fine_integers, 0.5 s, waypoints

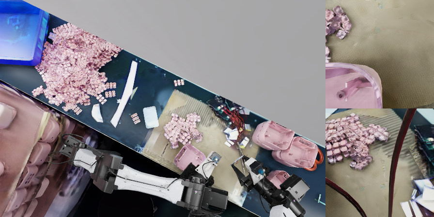R 260 -267 134, 38 77 -51, 89 -45 -2, 53. L 174 -142 125, 44 -7 -89, -20 -98 -3, 3. Camera 149 2 1014, 18 9 -98, 46 -89 0
26026,-26669,13438,-20077,-12128,-11211,5323,17370,-14234,12488,30214,-3225,7210,317

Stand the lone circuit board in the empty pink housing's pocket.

27048,-26945,15561,-19719,-11044,-12876,4994,17406,-16860,9087,30623,-3081,8132,0
